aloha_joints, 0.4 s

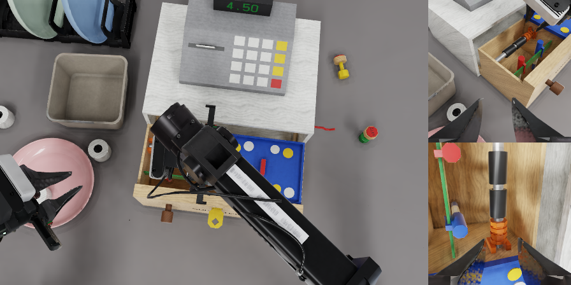R joints 47 125 126 -77 12 -41, 357 13 148, 30 -1 -95, 95 -6 30, 30. L joints 14 59 57 -53 48 48, 269 240 225, 55 -61 -58, -74 -67 0, 26. Camera 160 5 907, 28 0 -96, 6 -100 2
[0.249, 1.027, 0.997, -0.919, 0.844, 0.832, 0.30, 0.815, 2.174, 2.200, -1.350, 0.213, -0.707, 0.35]

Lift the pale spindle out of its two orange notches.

[0.248, 1.027, 0.996, -0.918, 0.845, 0.832, 0.31, 0.789, 2.242, 2.256, -1.378, 0.163, -0.732, 0.36]
